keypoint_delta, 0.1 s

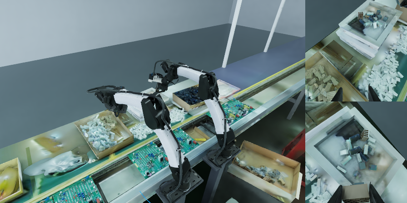R 29 645 1084, -56 80 24, 11 -21 97, 37. L -179 637 863, 17 67 73, 97 0 -23, 36. Camera 824, 0 56 83, 100 0 0

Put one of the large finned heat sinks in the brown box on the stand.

R504489493500498508500501496 L500500500496500501504500499
